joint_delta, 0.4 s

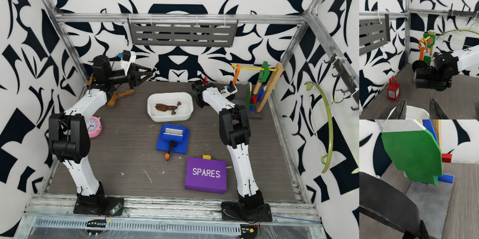R joints 22 140 119 -64 68 97, 510 -271 129, 37 -85 -37, -93 -31 -20, 5. L joints -4 108 85 19 70 1, 467 114 338, 28 -96 -2, -96 -28 2, 28. Camera -169 -36 925, 56 2 -82, 4 -100 0

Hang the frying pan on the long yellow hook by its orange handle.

R448392342696476354495 L500500500500500500501
